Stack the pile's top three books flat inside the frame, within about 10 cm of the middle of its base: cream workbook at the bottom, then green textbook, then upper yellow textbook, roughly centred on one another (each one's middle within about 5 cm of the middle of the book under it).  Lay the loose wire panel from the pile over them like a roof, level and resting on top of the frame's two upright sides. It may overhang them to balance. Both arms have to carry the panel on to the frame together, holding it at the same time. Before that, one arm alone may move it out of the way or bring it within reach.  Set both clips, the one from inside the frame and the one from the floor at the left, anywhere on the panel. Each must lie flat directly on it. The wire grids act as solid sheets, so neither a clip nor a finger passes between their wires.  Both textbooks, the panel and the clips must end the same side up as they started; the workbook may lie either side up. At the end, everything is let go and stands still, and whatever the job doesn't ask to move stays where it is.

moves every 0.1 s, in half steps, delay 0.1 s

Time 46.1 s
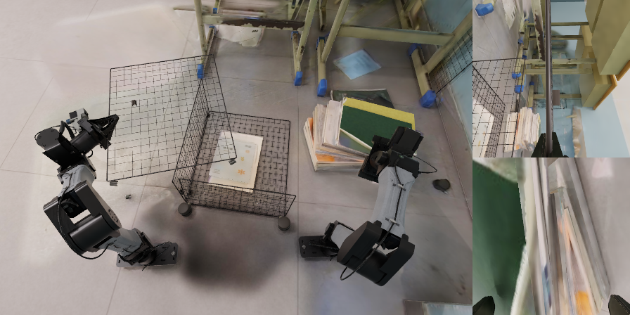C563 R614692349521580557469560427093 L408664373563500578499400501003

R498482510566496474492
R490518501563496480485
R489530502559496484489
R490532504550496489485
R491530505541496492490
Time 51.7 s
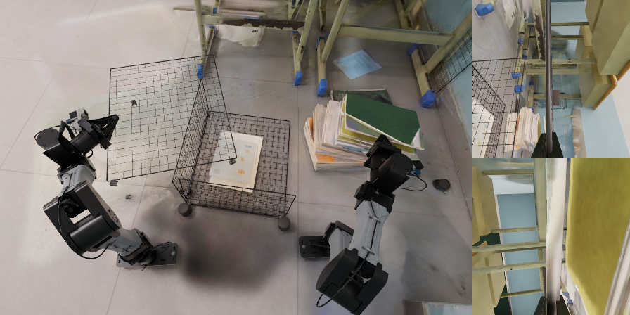C563 R616674356533517593493599485009 L408664373563500578499400501003

R389494510487446495493
R357484513488430492493
R338476514492420488493
R334476512495418488493
R333492511493418490493
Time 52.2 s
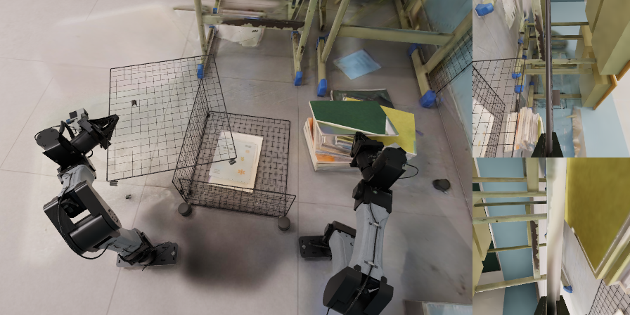C563 R593672359498524597502597476009 L408664373563500578499400501003

R337508510492418491493
R340528513490418490493
R341544511490420490493
R344562509490422490493
R350570506492424491493
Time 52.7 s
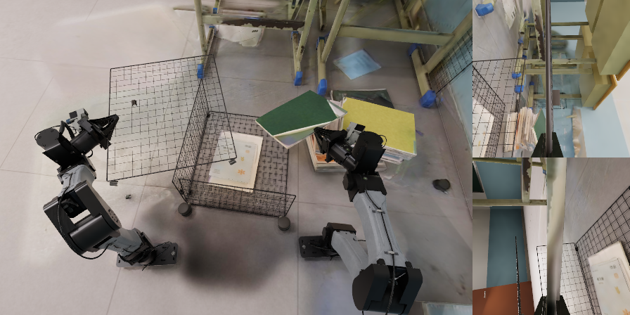C563 R559674362449529581520596479009 L408664373563500578499400501003

R360586502490428493493
R366600499490430493493
R369610494488430492493
R372614491486430494493
R384606487486436494493
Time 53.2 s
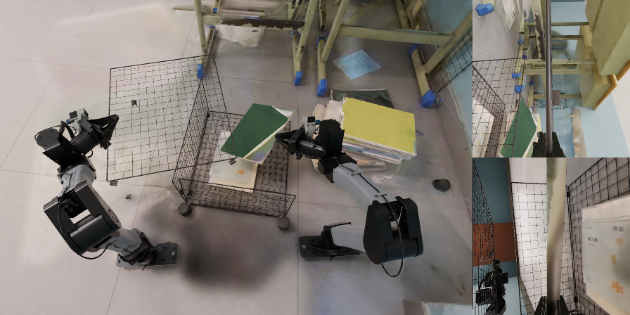C563 R531691365421537549534593485009 L408664373563500578499400501003

R397596484489440497493
R424582483493454498493
R447574484496464501493
R472570479493478501493
R488572478487486501493
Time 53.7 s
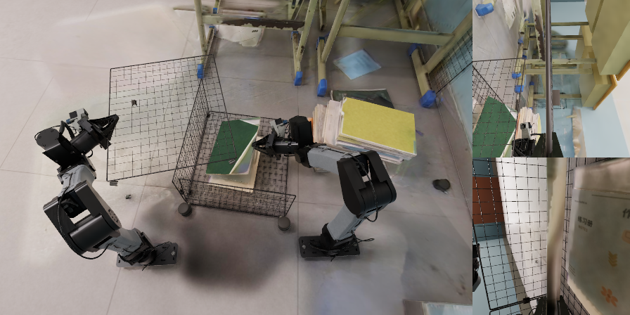C563 R514708367412542524541591492009 L408664373563500578499400501003

R495556474484490501493
R498542472484490501493
R498530469487490501493
R498526469489490502493
R498526469489492502493
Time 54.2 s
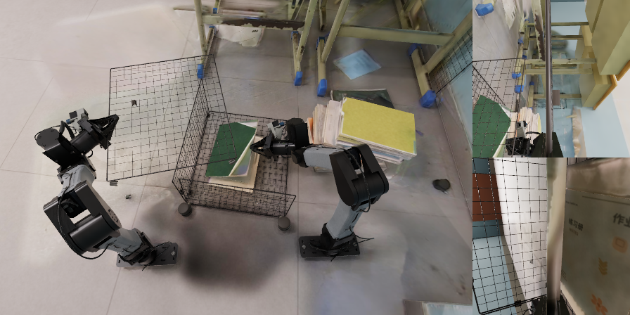C563 R513713367412542523542591493009 L408664373563500578499400501003

R498526469486492502493
R500526470487492501493
R502526473487494501493
R504520480492496500493
R502512487
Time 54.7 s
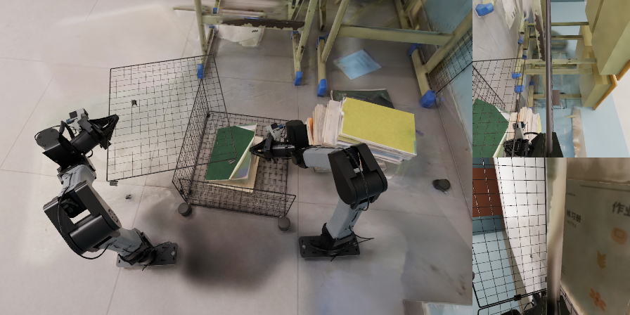C563 R513715365411542518541591491009 L408664373563500578499400501003

R503508494
R503506497
R503506500
R503506500
R503506500
R503506500
R503506500
R503506500
R503504500
R503504500
R503504500
R503504500
R503504500
R503504500
R501504501
R507520499496502484514
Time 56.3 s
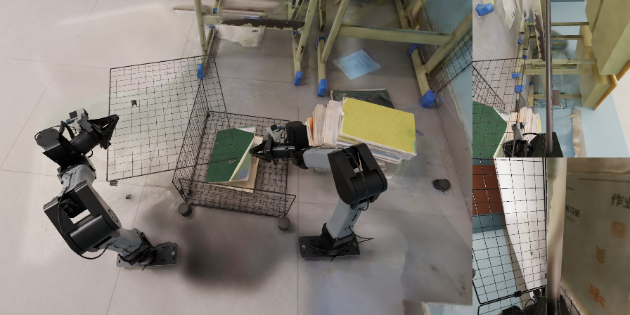C563 R513715364411541517540591490009 L408664373563500578499400501003

R513538496494502470511
R510534507500502462525
R498514527510500464516
R489508541514500462523
R489516543513502461515
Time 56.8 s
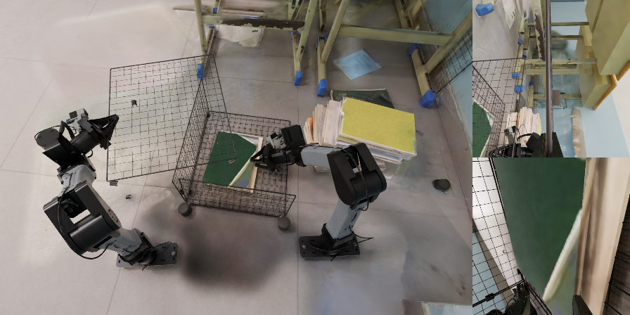C563 R516725358422562508559578480039 L408664373563500578499400501003

R502510537511502471511
R516500532512502483500
R530482527513502493500
R539476518510502499500
R543444517506508497500
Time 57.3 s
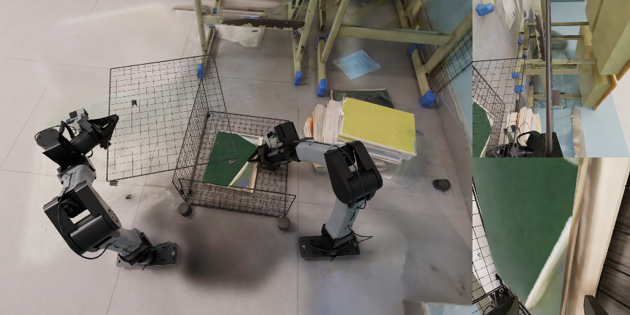C563 R517728358431572506571569484054 L408664373563500578499400501003

R533408518504512499500
R555374518508532500505
R585358527514554501505
R623368517511572498507
R640396495500580494505
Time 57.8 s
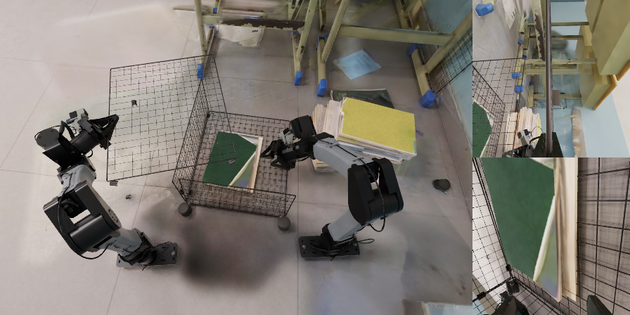C563 R530712355435575514570566473059 L408664373563500578499400501003

R648418485495584494507
R651420486495586494505
R657424493497588494508
R661426500497588494506
R666430517502590493508
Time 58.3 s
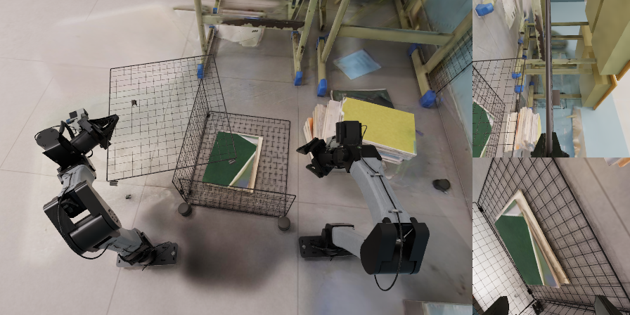C563 R559698348453580538550559437071 L408664373563500578499400501003

R672426529505590490505
R675432539506592489508
R679440546508594488506
R681456548503594489508
R681464545502596490505
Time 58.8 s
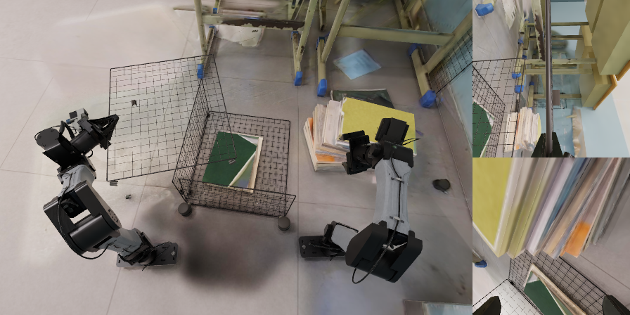C563 R592690353484582554511556418084 L408664373563500578499400501003

R664470538500588492507
R647474532500580492505
R604492524503556494500
R567506517504538496500
R539500510507524496500
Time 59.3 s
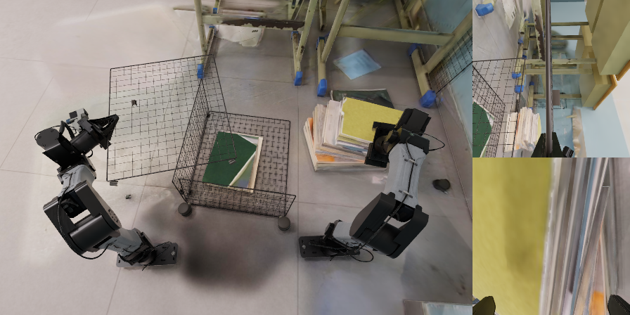C563 R616691360509585552479552417092 L408664373563500578499400501003

R527498502503518497500
R523496501503516497500
R524490502504514499500
R523492504504514499500
R523490504504514499500
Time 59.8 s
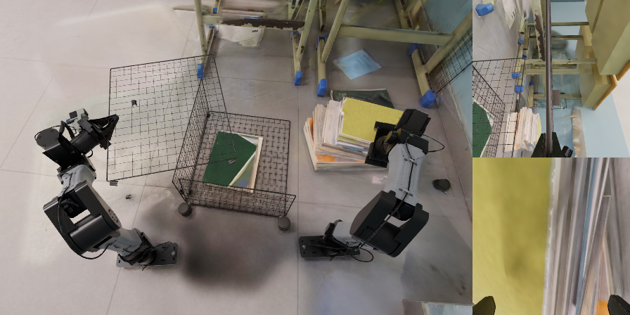C563 R618693360512585552477553419092 L408664373563500578499400501003

R517490503503512497500
R513492502503508497500
R510492505
R506492503
R501494501
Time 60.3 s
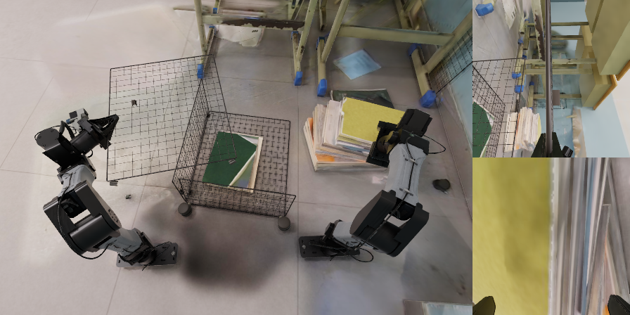C563 R620692360515584552472554421092 L408664373563500578499400501003

R501494501
R501494501
R501494501
R500494503
R500494503
R500494503
R500496503
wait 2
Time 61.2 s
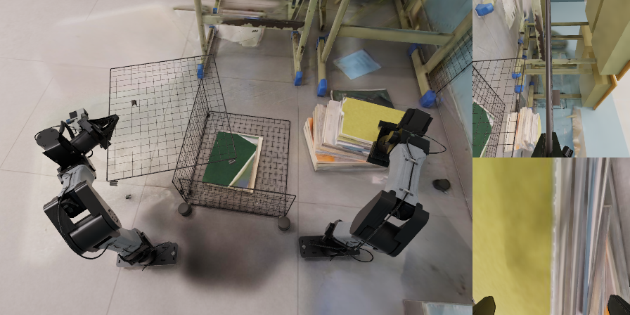C563 R620692360516584552472554421092 L408664373563500578499400501003

hold
R503522506503500500500
R504546510506500497500
R499582501
R489614485490500507500
R480598467488498508500
R472582447487498509500
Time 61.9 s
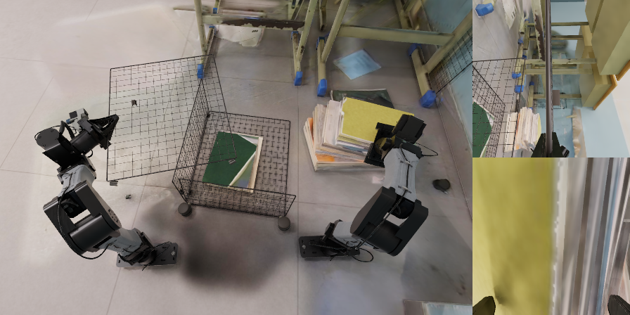C563 R623697364520578559475562426092 L408664373563500578499400501003

R459580421480496513500
R454578404474496516500
R455568405473496515500
R456558412473498515500
R464522429474498513500
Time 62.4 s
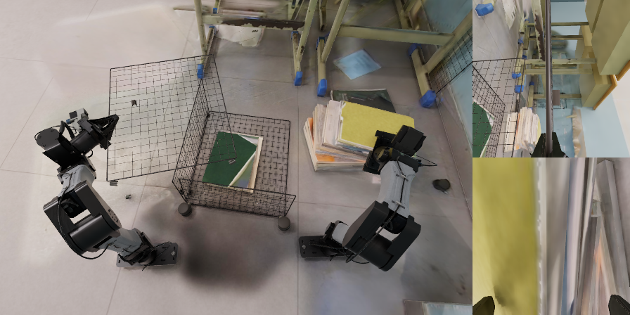C563 R620698356520577560475564427093 L408664373563500578499400501003

R471488445475500515500
R485468475506498500500
R503450509540498484500
R501458513564496478491
R485488498567494481491
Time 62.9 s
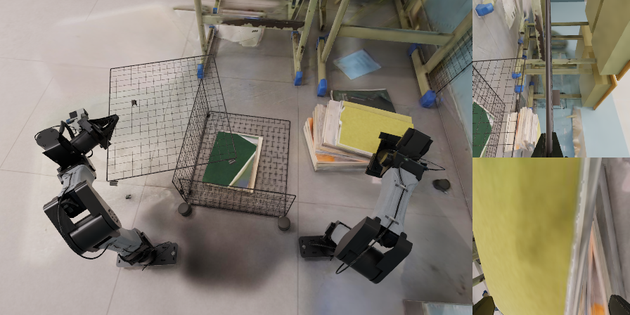C563 R619689352524571567478571433091 L408664373563500578499400501003

R476516495564492487485
R475524499563492491489
R477524505553490495486
R479522506547490497490
R480536505528492504491
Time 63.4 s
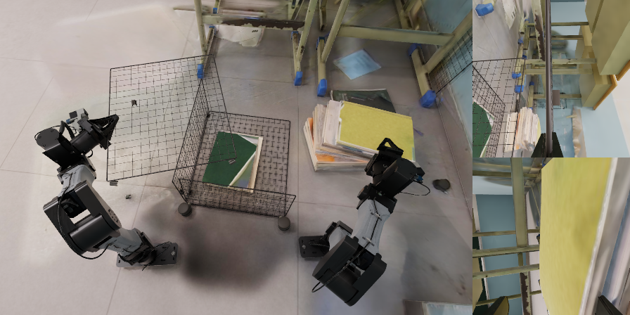C563 R621685354534523591496597477067 L408664373563500578499400501003

R483556502511494509495
R485554498500494511500
R485540498498494510500
R483536497495494510500
R485532495494496508500
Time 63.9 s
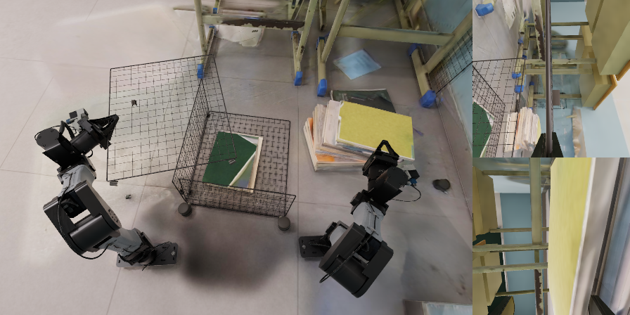C563 R620687355533512594497599488061 L408664373563500578499400501003

R485532495494496508500
R485530495496496507500
R486522497497496506500
R490512498
R494502500
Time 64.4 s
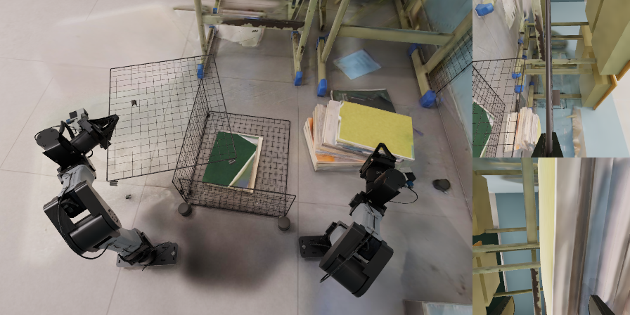C563 R619691354532515594494599486061 L408664373563500578499400501003

hold
hold
hold
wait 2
R500514497484502507500
R500526492467502514500
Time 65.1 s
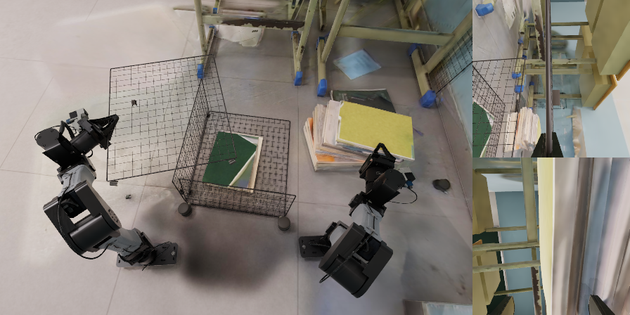C563 R618693353531518593492598484061 L408664373563500578499400501003

R500502489456502514512
R499476487450502511512
R500464492446500507514
R506454500446498504508
R518444516446498501510
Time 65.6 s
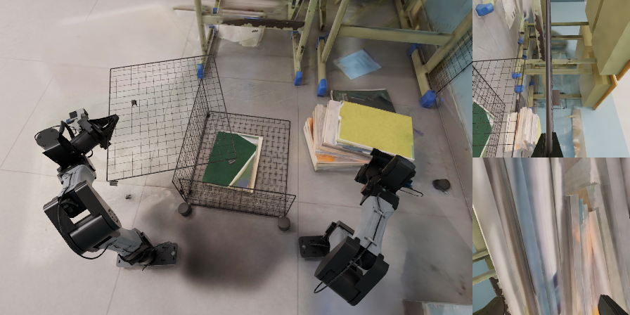C563 R614698349521559578472580447078 L408664373563500578499400501003

R527436529449496498507
R530444535459496494509
R530456535465494492506
R524482532481496491500
R526500533495496488500
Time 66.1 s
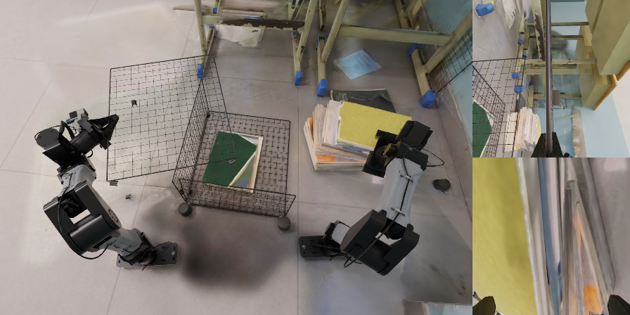C563 R615691352512584553469554422092 L408664373563500578499400501003

R518502522500498489500
R514500515500498492500
R510502507497498494500
R508502506497498494500
R508502506497500494500
R508502506497500494500
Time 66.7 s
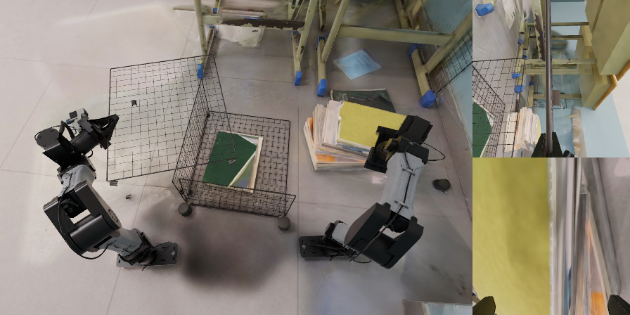C563 R616691355514583553471555422092 L408664373563500578499400501003

R508502506
R507500504
R504498504
R503494503
R501494501
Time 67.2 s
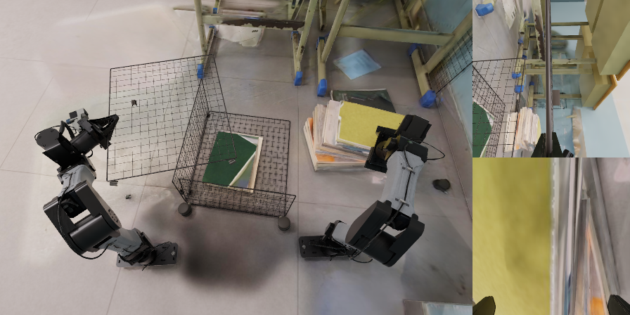C563 R617692355515584552472554421092 L408664373563500578499400501003

R501494501
R500494503
R500494503
R501494501
R501496501
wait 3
R503522506501500499500
R505546509506500497500
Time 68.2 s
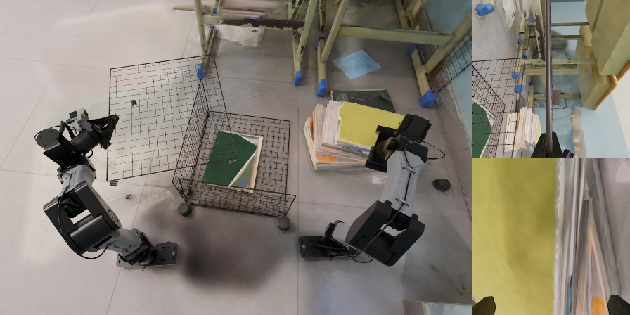C563 R618691356516583553473556421092 L408664373563500578499400501003

R500582500
R491612484491500505500
R481596465488498508500
R474580448486498508500
R460580422480496513500
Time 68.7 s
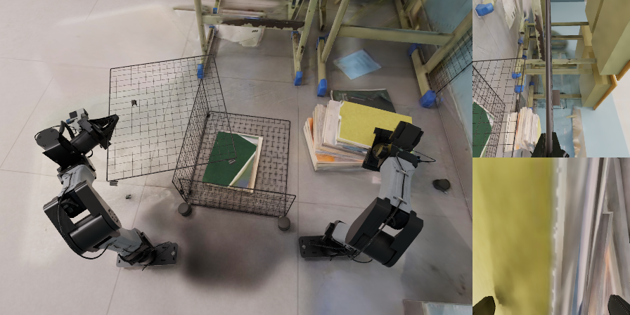C563 R620698360520577561477564427092 L408664373563500578499400501003

R452578405474496516500
R457566406474496516500
R462554412474498516500
R470520430475500515500
R476484445478502515500
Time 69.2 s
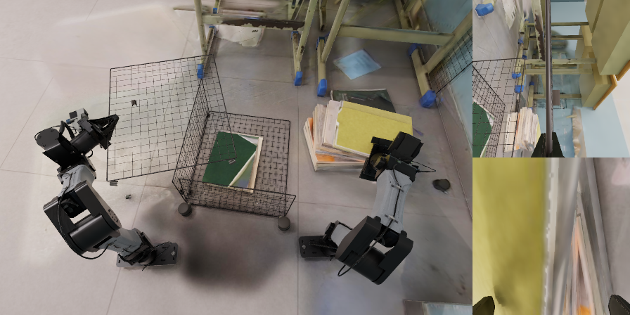C563 R615698350518579559477561425093 L408664373563500578499400501003

R492466477508502503500
R510450507543500487500
R507458513567498478491
R489490494569496483491
R482518492564494490485
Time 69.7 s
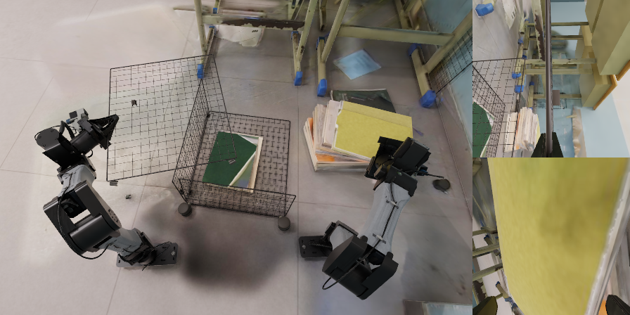C563 R617686349526561575484579441086 L408664373563500578499400501003

R482524498562494494489
R483524505555492498486
R483522505547492500490
R486534502530494505491
R490548498514496509495
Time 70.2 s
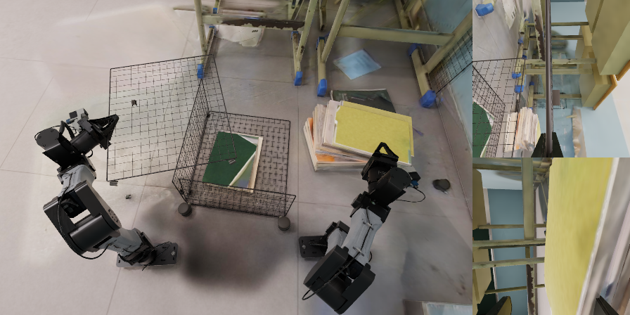C563 R616685350531518593499598482064 L408664373563500578499400501003

R492548497502498511500
R492538494498498513500
R492534494497498511500
R492530494497498508500
R492530494497498508500
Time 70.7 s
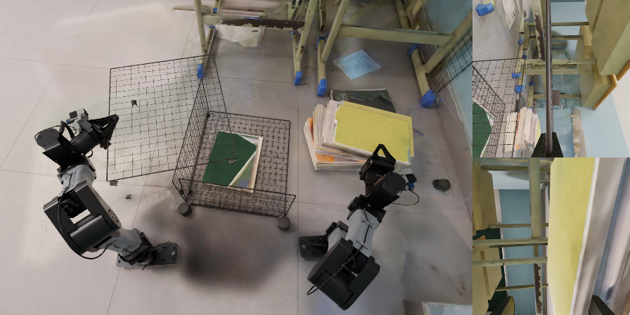C563 R616687351531513594498599487061 L408664373563500578499400501003

R492532494496498507500
R493522496497498506500
R496512496
R497506497
hold
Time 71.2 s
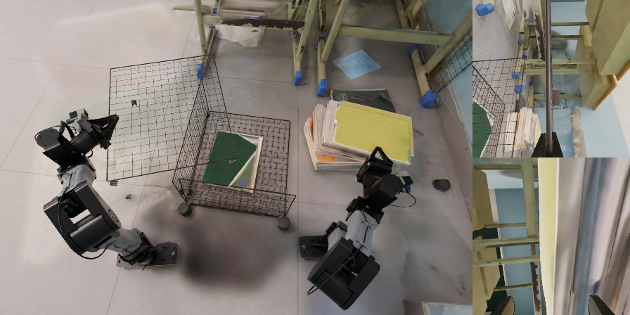C563 R615691350529515594494599486061 L408664373563500578499400501003

hold
R501498499
R501496499
R501498499
hold
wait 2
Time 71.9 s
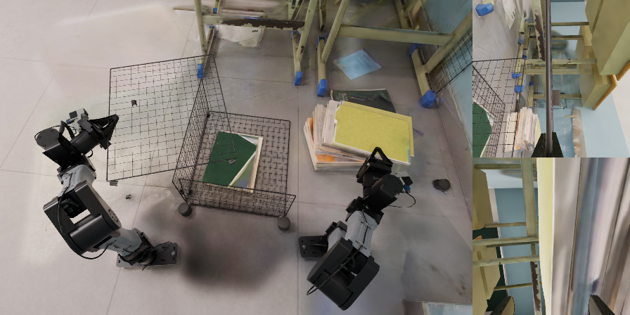C563 R615691350529515594494599486061 L408664373563500578499400501003

R512494516501502499482
R521488532504504499482
R515498527500502500489
R506502519496500504500
R501486513500500500485
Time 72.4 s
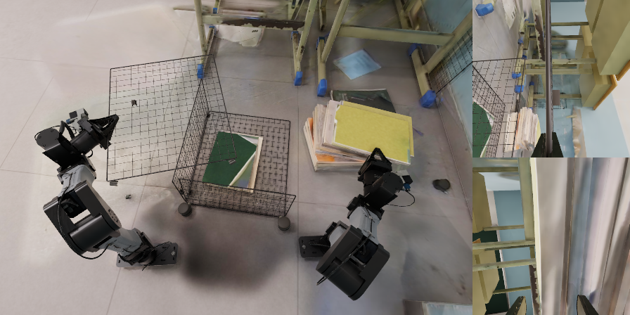C563 R617693352530516594493599485041 L408664373563500578499400501003

R500482511501498499487
R501480513501498499480
R500478511501498499485
R500480511500498500479
R498482510499500501486
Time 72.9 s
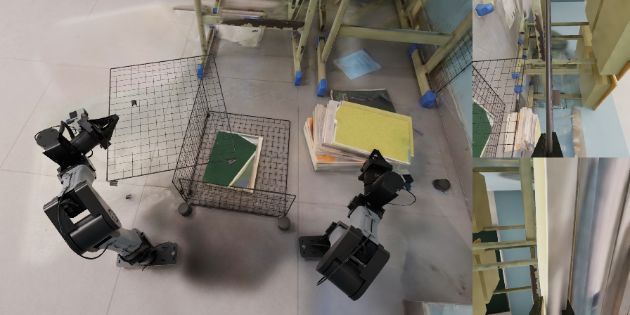C563 R617692353530516594493599485014 L408664373563500578499400501003

R497474508499500501487
R498464507500500500487
R497448506
R498434507501498499490
R498426507
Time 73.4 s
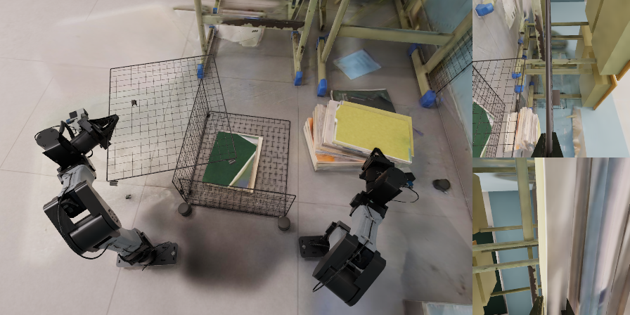C563 R617689353530520593492598482014 L408664373563500578499400501003

R500424506507498496490
R500434506509500495489
R501432507513500493489
R501440507513500493490
R500444506512500492490
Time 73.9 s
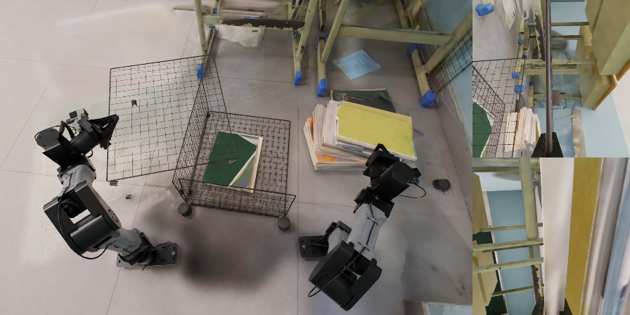C563 R617683353530521593491598480012 L408664373563500578499400501003

R500446506512500492490
R500444506513500493490
R501446507513500493490
R500446506512500492490
R500448506512500492490
R500452506510498493490
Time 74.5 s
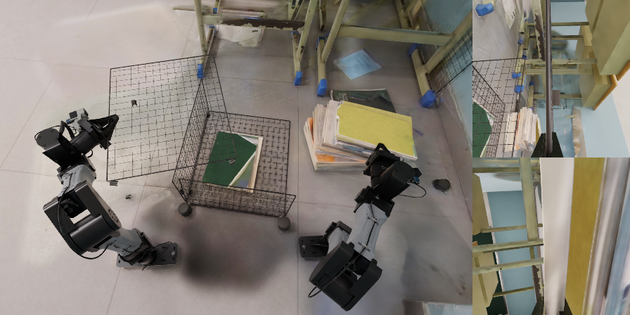C563 R617682353530521593491598481012 L408664373563500578499400501003

R500464503509498495490
R499480501504498496490
R497494500
hold
hold
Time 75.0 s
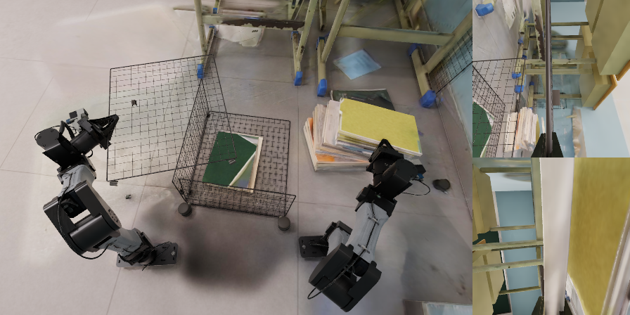C563 R618677354531517594493599485012 L408664373563500578499400501003

R467500503496486498490
R436500508493472498490
R389496513490452495490
R358490518490436493490
R341490520492428488490
R337492518493426487490
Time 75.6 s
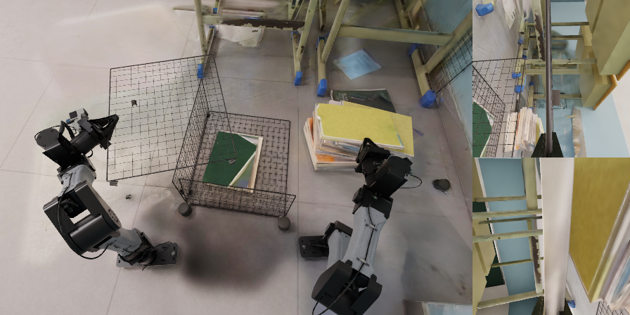C563 R600677355507523597497597477012 L408664373563500578499400501003

R337506518495426486490
R340518515496428487490
R344536517492430488490
R347548517490432490490
R351560516490434490490
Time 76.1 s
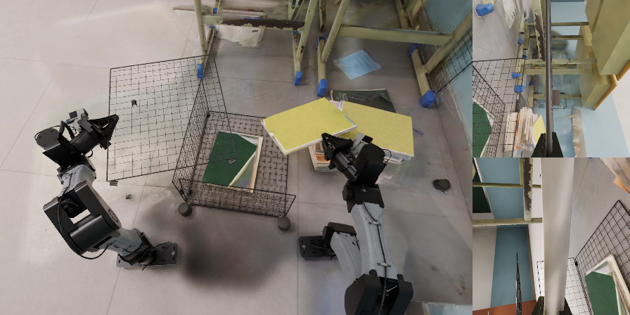C563 R566678359461526588515596478012 L408664373563500578499400501003

R352568512490434490490
R353576509488434490490
R351580505486432491490
R351582502486430491490
R353582498488430492490
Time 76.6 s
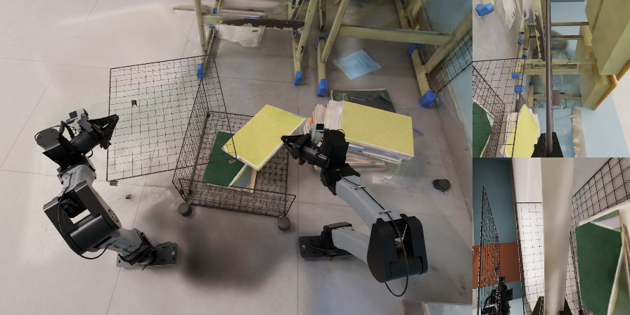C563 R536690363429534561529594482012 L408664373563500578499400501003

R366580491488434492490
R379578487485438492490
R408570487490450495490
R434566488496462498490
R464570482494476500490
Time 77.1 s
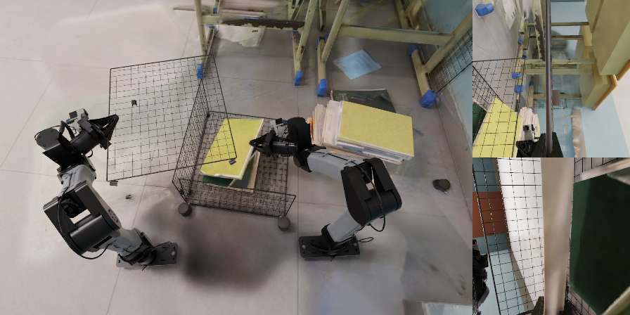C563 R511704366414541530539591487012 L408664373563500578499400501003

R482574481490484498490
R492558477487488498490
R497544473489490500490
R497530473492490500490
R498528472492490500490
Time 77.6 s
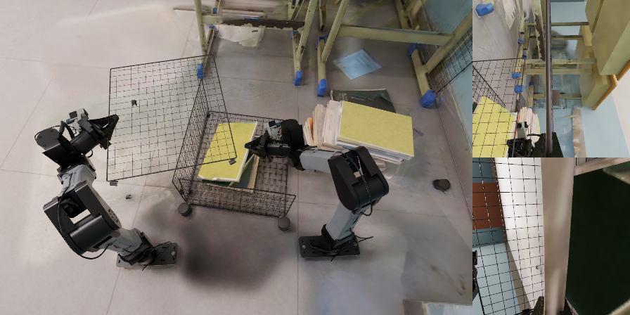C563 R508710367413541527540591489012 L408664373563500578499400501003

R498532469489490500490
R498532469489490500490
R500532470489490500490
R501528475490492498490
R502520482493496498490
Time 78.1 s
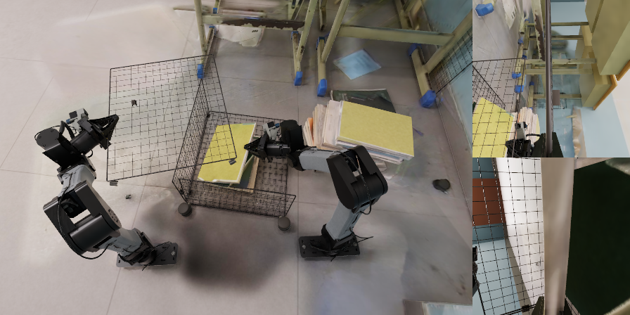C563 R508711366412541524540591489012 L408664373563500578499400501003

R502512490
R502506496
R501504499
R501504499
R501504499
R501504499
R501504499
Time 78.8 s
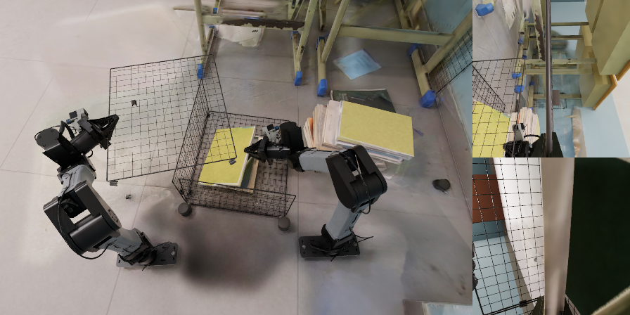C563 R508713364412542522540591488012 L408664373563500578499400501003

hold
hold
hold
R507518499496500484514
R513536496493502471509
R511540500494502462521
